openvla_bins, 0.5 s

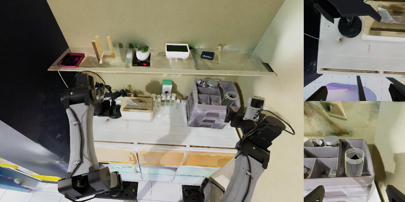R 402 38 615, 16 -61 78, 99 10 -12, 92. L -229 52 642, 0 26 97, 100 -3 1, 92. Camera 774, 1 -66 -75

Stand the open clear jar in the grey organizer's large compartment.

128 128 128 129 128 129 254 128 128 128 128 128 128 254
